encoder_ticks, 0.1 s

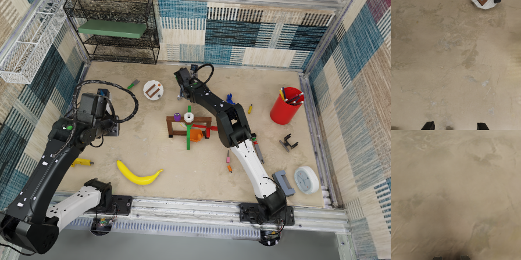R joints 35 155 135 -32 28 31, 571 6 21, 70 -7 -72, -9 -100 0, 13. L joints -15 50 57 -59 -9 -12, 235 273 223, 61 0 -79, 1 -100 1, 33. Camera -184 -28 946, 49 1 -87, 6 -100 2
2450,3816,3586,1686,2363,2399,13,1879,2616,2692,1378,1948,1909,33

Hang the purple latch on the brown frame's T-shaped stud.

2450,3813,3585,1689,2366,2399,0,1879,2616,2692,1378,1948,1909,33
